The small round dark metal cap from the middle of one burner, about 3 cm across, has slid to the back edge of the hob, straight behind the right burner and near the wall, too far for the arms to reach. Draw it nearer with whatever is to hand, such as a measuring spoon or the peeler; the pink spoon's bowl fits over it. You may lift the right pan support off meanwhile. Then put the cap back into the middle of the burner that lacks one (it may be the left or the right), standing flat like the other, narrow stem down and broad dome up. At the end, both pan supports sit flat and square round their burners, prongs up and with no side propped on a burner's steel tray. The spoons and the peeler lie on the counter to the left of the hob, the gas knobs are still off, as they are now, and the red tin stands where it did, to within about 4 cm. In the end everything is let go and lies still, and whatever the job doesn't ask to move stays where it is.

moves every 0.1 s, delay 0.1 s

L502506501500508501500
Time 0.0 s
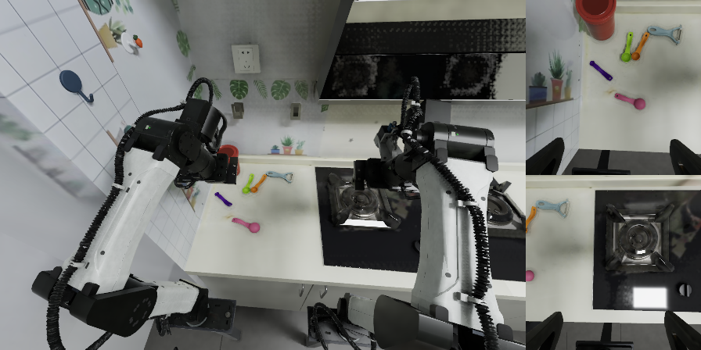C549 R568607333502589546600502492094 L466608340502588547600501493094

L505511503500516501500
L506516504500523502493
L506514504502528502492
L507512503504530502491
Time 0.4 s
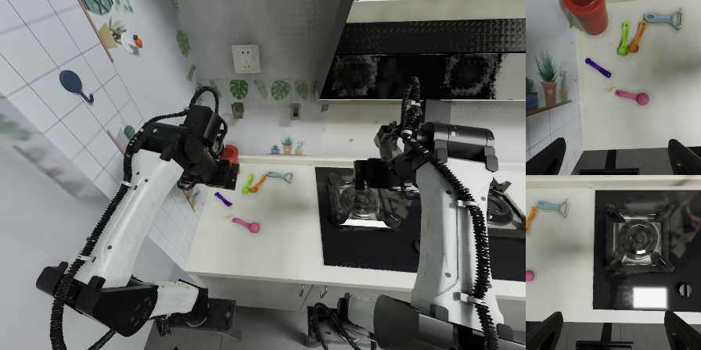C549 R568607333502589546600502492094 L466614341505591542598504481089

L508511503504532502495
L508512504504532502494
L507514505503531502496
L507516504502531502493
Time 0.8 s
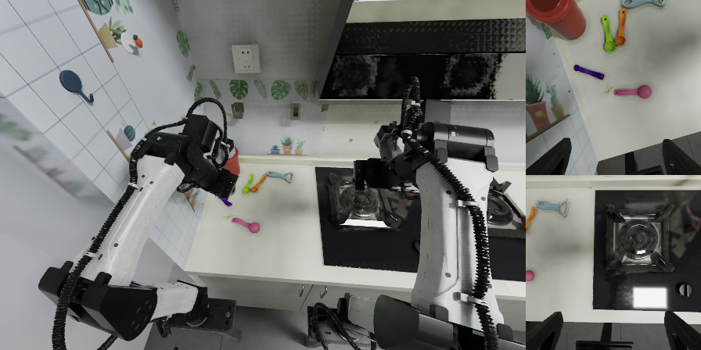C549 R568607333502589546600502492094 L467620341512592538590506458081

L507517504501531502495
L507518504501530502493
L506520504500530503495
L506521503499530503493
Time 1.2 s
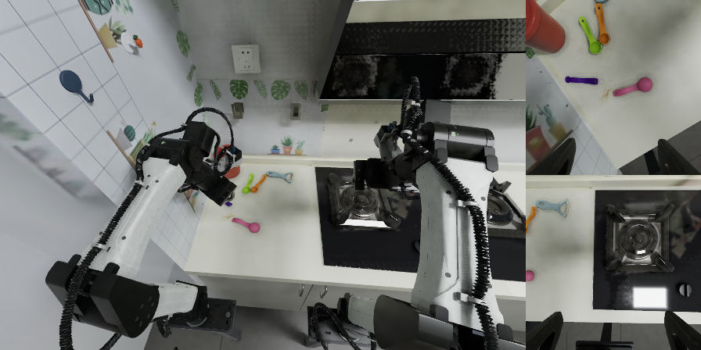C549 R568607333502589546600502492094 L467627342519593532573509432072

L506521503499530503495
L505522502499530502493
L505522501499529502495
L505522501499529502493
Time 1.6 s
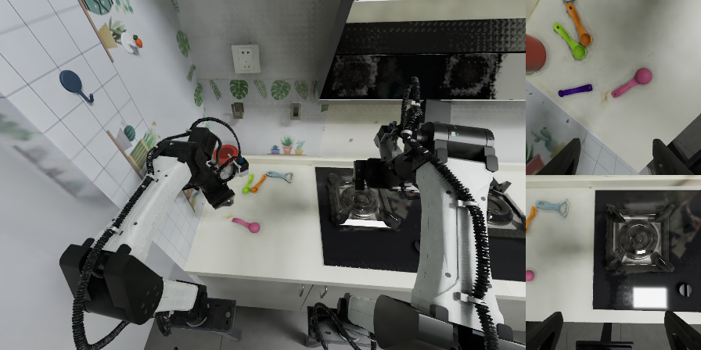C549 R568607333502589546600502492094 L468634343522595524552510415063

L505522501499529502500
L505522500498529502494
L504523500497529502500
L504523499497529502493
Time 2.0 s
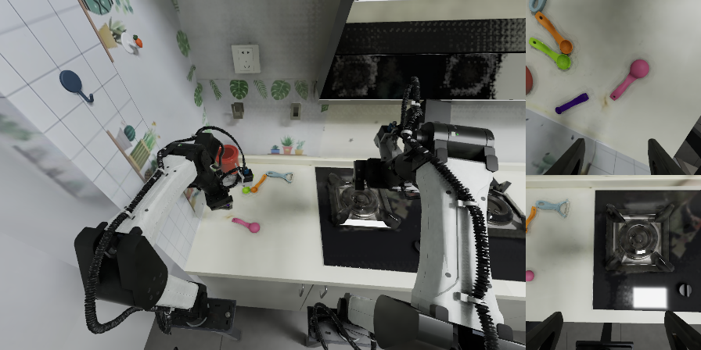C549 R568607333502589546600502492094 L468641344523596516527510404055

L503524498497529503495
L502526499497529505494
L501528500497529506500
L504535501498528506500
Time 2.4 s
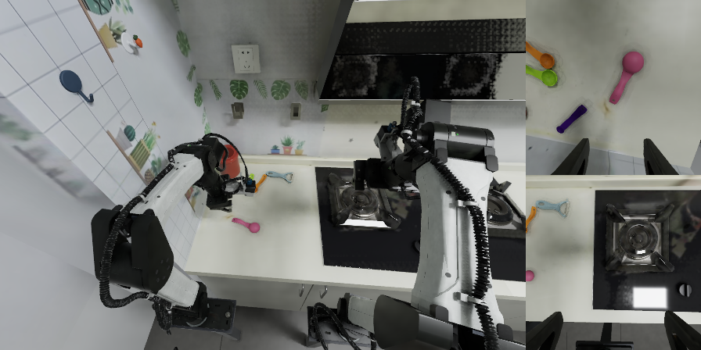C549 R568607333502589546600502492094 L469647345522597509504509400048

L505537501498526506500
L506530500498522505500
L506525501498518503500
L505521500498514502500
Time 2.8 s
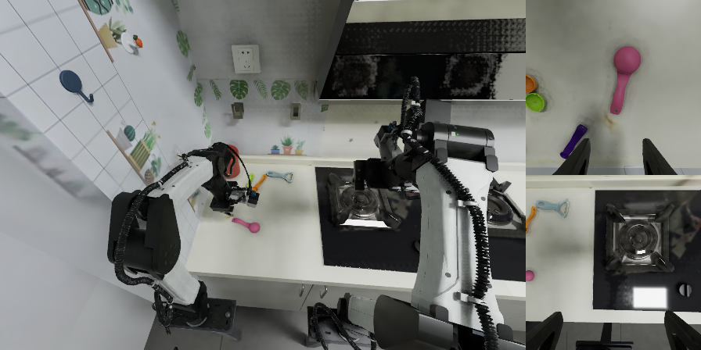C549 R568607333502589546600502492094 L470658347519598503478507403047

L505521497497512502500
L505519495496511502500
L504516495496509502500
L503514495496508502500
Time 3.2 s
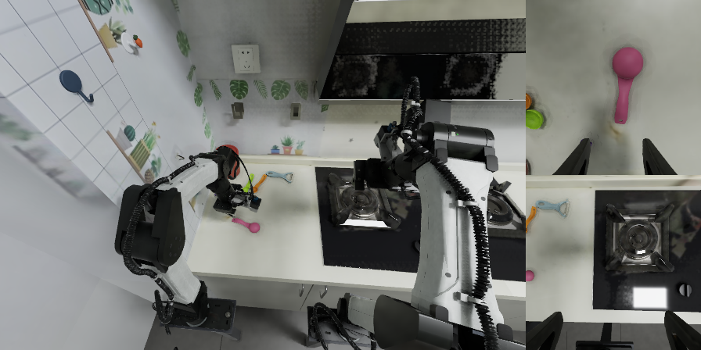C549 R568607333502589546600502492094 L472663348518598501468507405047

L502513494496507502500
L502513492495506502500
L502514490494505502500
L501513489493504502500
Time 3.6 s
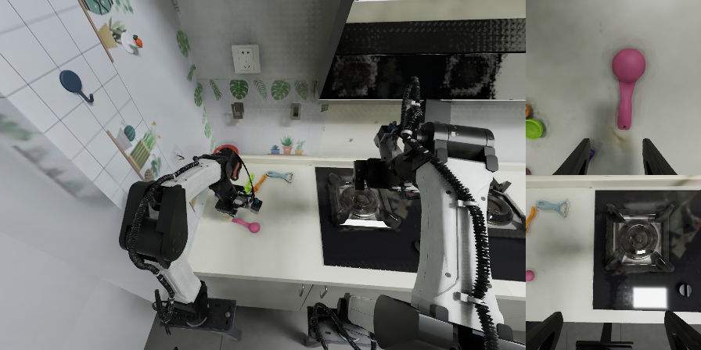C549 R568607333502589546600502492094 L473666349518598500464507407047

L500510490494504502500
L500507490495503502500
L500505491495503502500
L499505491495502502500
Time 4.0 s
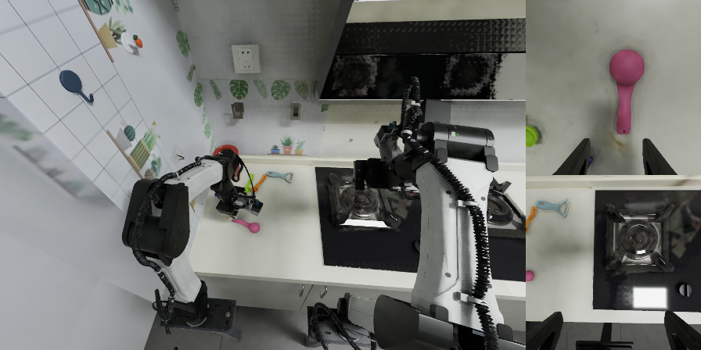C549 R568607333502589546600502492094 L473668348517598498462505408047

L499505491495502502500
L499504491495502502500
L499504491495502502500
L499504491495502502500
L499504491495502502500
L499504491495502501500
L499503491496502501500
L499501492496501501500
L499501492497501501500
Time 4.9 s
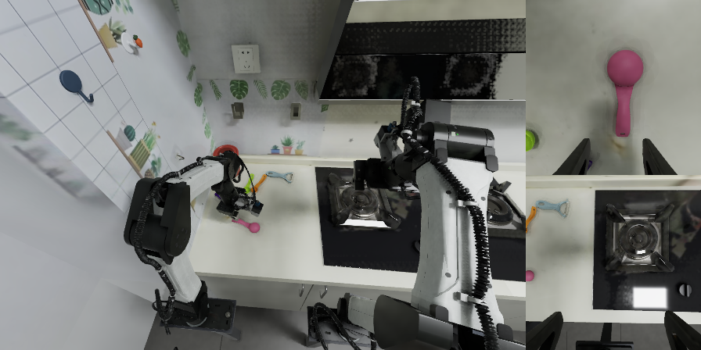C549 R568607333502589546600502492094 L474669348517599497461504408047

L499501492497501501500
L499501492497501501500
L499500492497501501500
L498501492497501501500
L498500492497501501500
L498500492497500501500
L498500492497500501500
L498500492497500501500
L498500492496500501500
L499500492496500501500
L499500492496500501500
L499500493497500500500
L498500493497500500500
L498500493497500501500
L505512497499498499500
L511524501500496497500
L514531500500496496500
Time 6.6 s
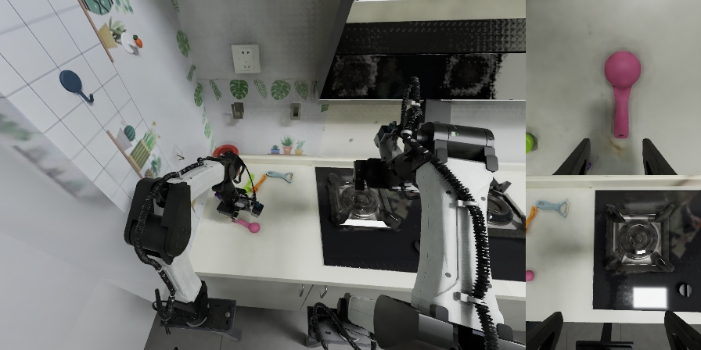C549 R568607333502589546600502492094 L474670347516599496460503408047

L515530502500496495500
L514524502501496495500
L513520502500497495500
L511513502500497495500
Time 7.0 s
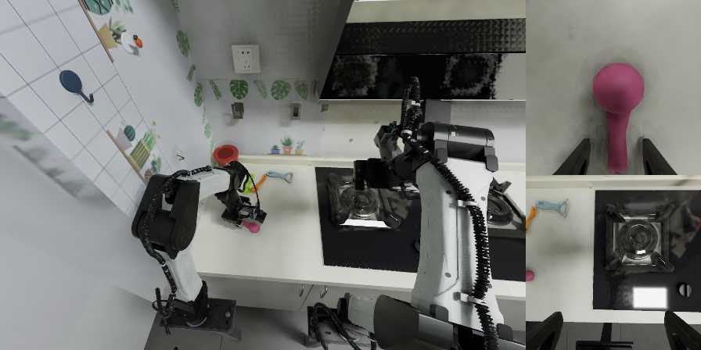C549 R568607333502589546600502492094 L476679346516599495460502408047

L509506503500497495500
L508505502500497495460
L508505501499497495460
L508505503500497495476
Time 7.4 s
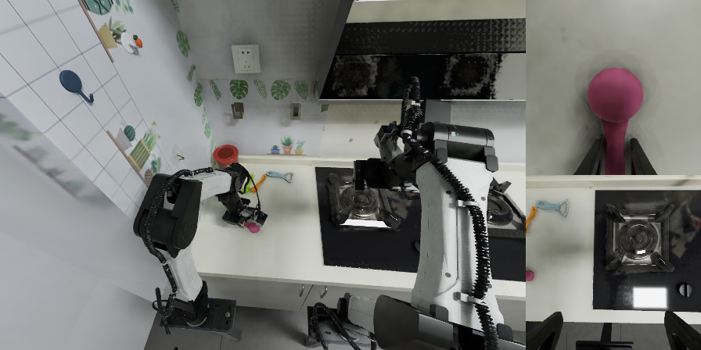C549 R568607333502589546600502492094 L476681345516599494460501408020

L508505504501497495486
L508505504501497495486
L508505504501497496486
L508490502498493495490
L506475500494488495490
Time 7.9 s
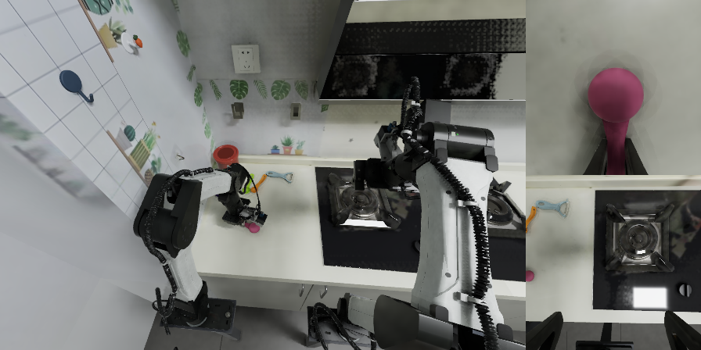C549 R568607333502589546600502492094 L476681345516599494461501408015

L506462500492485494490
L509451500490480493490
L510447496488476492490
L508457493489478493490
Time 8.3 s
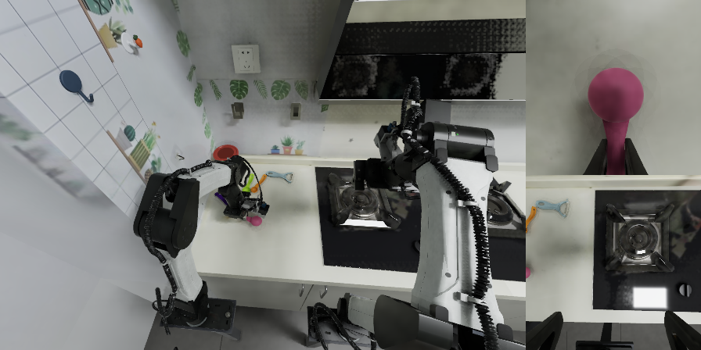C549 R568607333502589546600502492094 L478675347519598493468499405015

L515468497489476493490
L523477503490474492490
L530478511492472490490
L534480515492472489490
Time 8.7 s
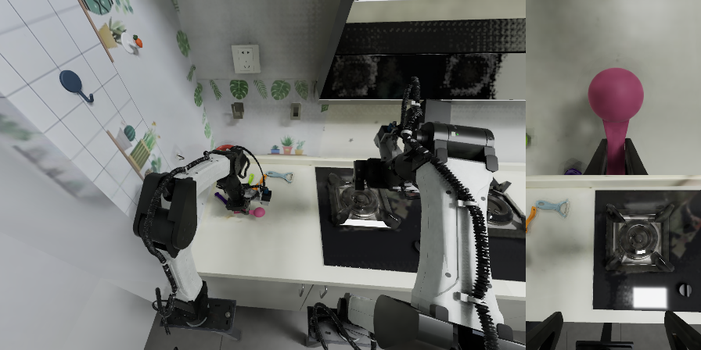C549 R568607333502589546600502492094 L482666349525596491490494401015

L535482513491472488490
L535481514491471488490
L535480513491471488490
L536479514490471488490
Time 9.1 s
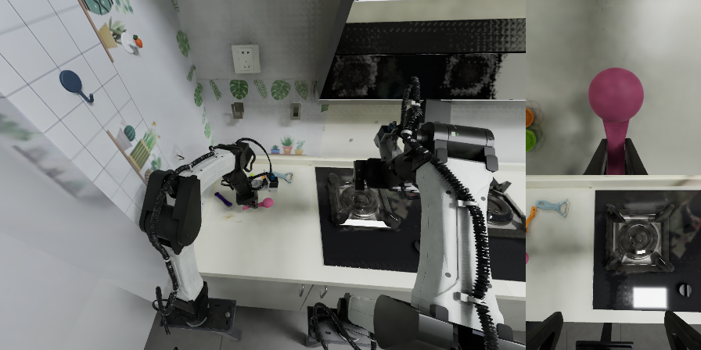C549 R568607333502589546600502492094 L490662353533594493514488402015

L536478514490472488490
L536478514489472487490
R498501503506496495500 L536477513488473487490
R497502505512492491500 L537477513488473487490
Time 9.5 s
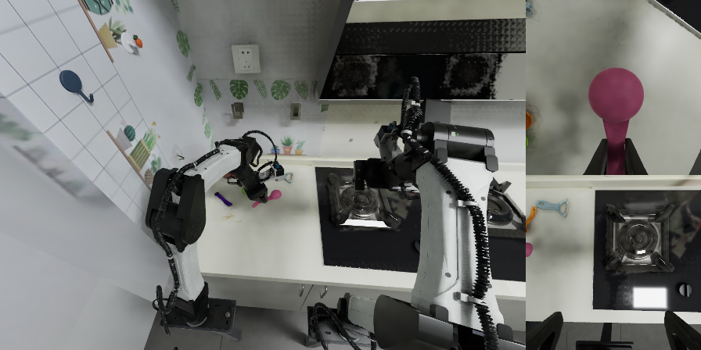C549 R568607333502589546600502492094 L498658355540591494536478409015

R493502504518489487500 L537475512487474487490
R491494505524487484500 L537475511486474486490
R491490507526486482500 L537474510485475486490
R493489510527486482500 L536474509485475486490
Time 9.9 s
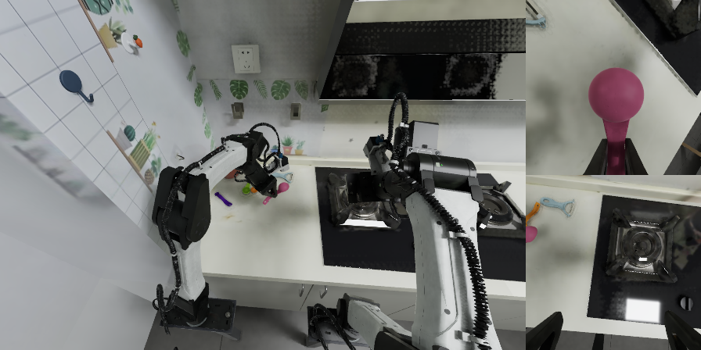C549 R564613331503583556600495503094 L507653357548588494554465423015

R494490511526486482500 L537473509484476486490
R493490510526487483500 L537472508484477486490
R489489509527485484500 L537471508483477486490
R485488507527484485500 L537471507483478486490
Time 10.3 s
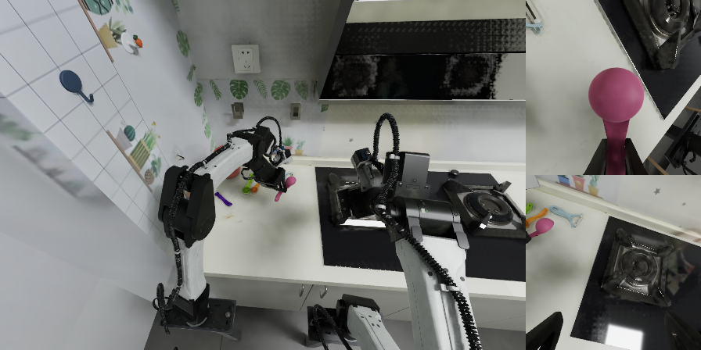C549 R560616331503569572597480515094 L515648358555583493566451443015

R484487506527483486500 L537471506482479487490
R482486506527483486500 L537470506482480487490
R481486506527483486500 L536470504481480487490
R480486505527482486500 L535469502480481487490
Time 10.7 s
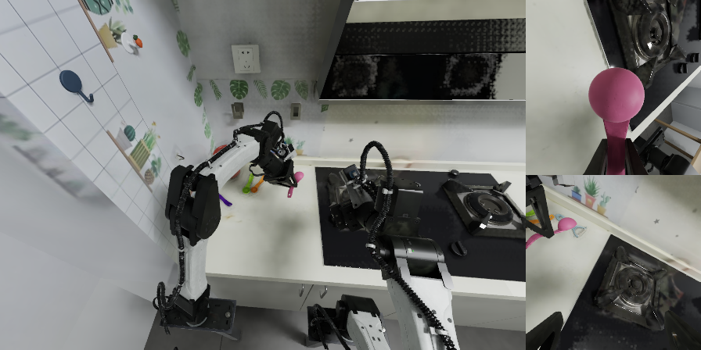C549 R556618330501556583591465522094 L523644358561579492571441463015

R481485503528483486500 L535469502479482487490
R481485502528483486500 L536468502479482487490
R482484501528483486500 L535468501479483487490
R482483501528483486500 L534467500478484487490
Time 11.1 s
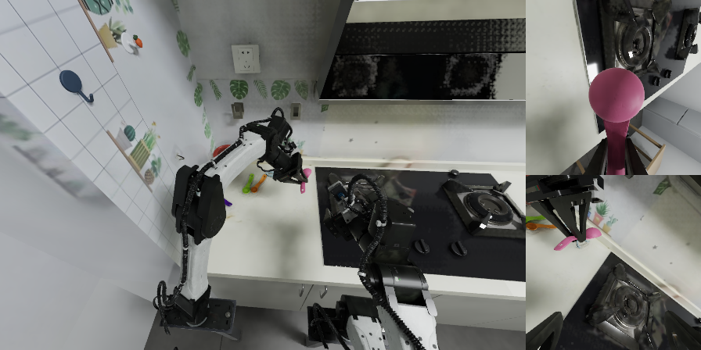C549 R551622329493537593581448527094 L532637357568572489572431491015

R483481500529484485500 L534467501480485487490
R485479500531486485500 L532468501481486487490
R487479514527491488500 L527473501486489488490
R488480529522495491500 L522476502490492490490
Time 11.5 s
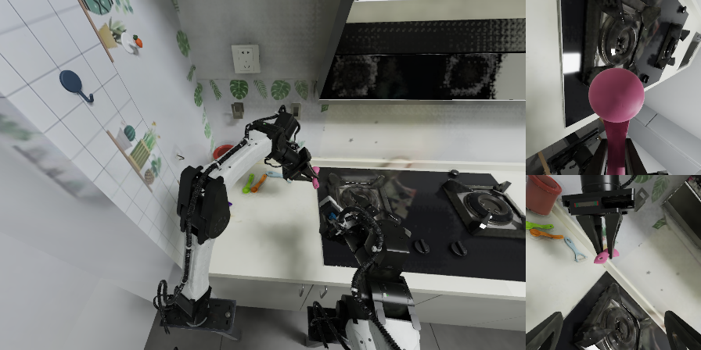C549 R547624329483521596571434526094 L539632356573567487568428513015

R491479530517498494500 L517478504494495491490
R493476531514500497500 L513481505497497492490
R497469528515503499500 L511482505500499492490
R496467527514502500500 L510484505501500492490
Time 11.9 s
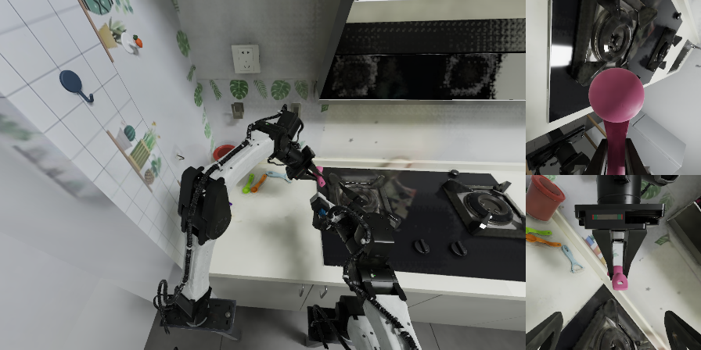C549 R542626338477513596564428525094 L542630355576564487565428525015

R499467520512503501500 L510485505501501493490
R501469514511503501500 L508488504501501494490
R501471511510502501500 L506491503502501495490
R500474509508502501500 L504493502502501496490
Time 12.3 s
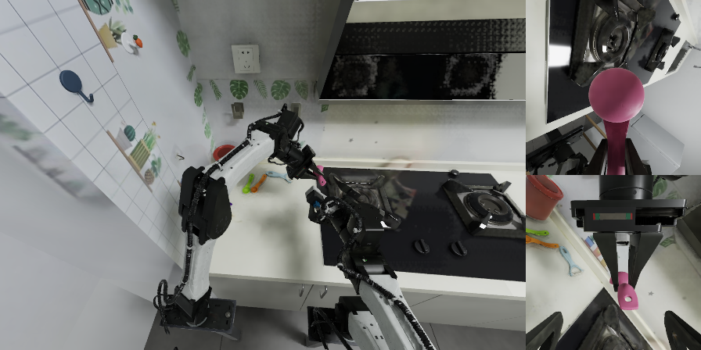C549 R541627344477514596564428526094 L543630356576563487564428525015

R499477509507501501500 L504494502502501497490
R499480509506501501500 L503495501502501497490
R500481508505501501500 L502497501
R499481508505501501500 L501499501502501498490
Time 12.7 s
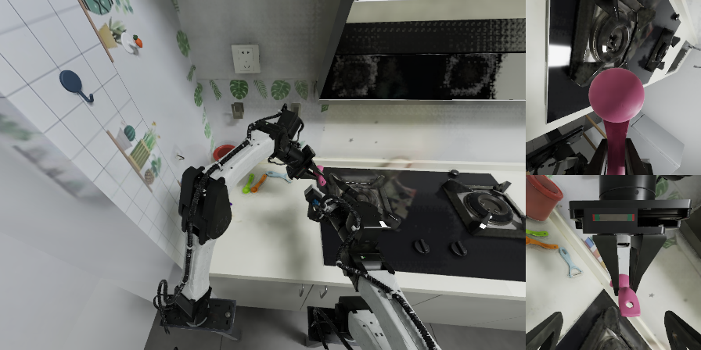C549 R540628345477514596564428526094 L543630356576563487564428525015

R499480508506501501500 L501498501
R499477507507501501500 L502494503503501498490
R501475506508502501500 L502493503504501498490
R501474505508502501500 L502492503504501497490
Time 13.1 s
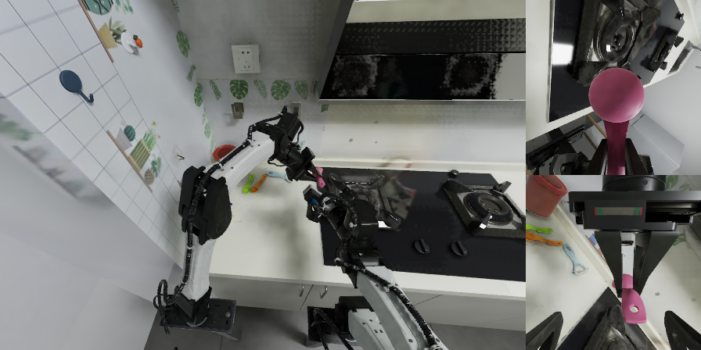C549 R540631346476518595564429529094 L542631355576564486565429526015

R501474505508502501500 L502493503504500498490
R501474505508502501500 L502492503503500497490
R501474505508502501500 L502492503503500497490
R501474505508502501500 L502492503503501497490
R502475504507502501500 L502492503503501497490
R502475504507502501500 L503492503503501497490
R502477504507502501500 L503492503503501497490
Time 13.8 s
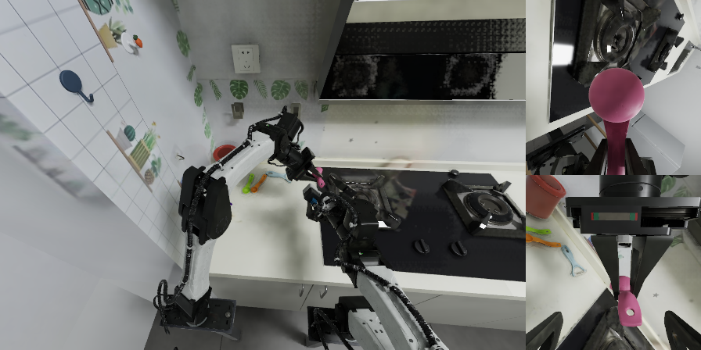C549 R540629347476516596564428528094 L542631355576564486565429526015

R501482503506501501500 L502492503503500497490
R501483503505501501500 L502492503503501497490
R501484502505501501500 L503492503503501497490
R501485502505501501500 L502492503503501497490
